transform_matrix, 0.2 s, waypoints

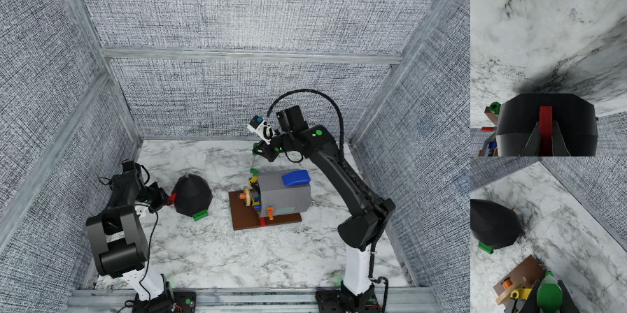R 432 -2 293, 41 58 -70, 82 -58 0, 18. L 332 331 92, 24 -43 -87, 89 45 2, 11. Camera -92 98 900, 63 -3 -78, -1 -100 3
right matrix: 0.406 0.816 0.412 0.432 0.576 -0.578 0.578 -0.002 0.709 0.003 -0.705 0.293; gripper: 0.018
left matrix: -0.378 0.894 0.241 0.332 0.782 0.448 -0.434 0.331 -0.496 0.025 -0.868 0.092; gripper: 0.011

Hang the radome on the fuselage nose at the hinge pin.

right matrix: 0.404 0.817 0.411 0.432 0.576 -0.576 0.580 -0.001 0.711 0.002 -0.703 0.292; gripper: 0.005
left matrix: 0.028 0.933 0.358 0.344 0.881 0.146 -0.450 0.316 -0.472 0.328 -0.818 0.126; gripper: 0.000
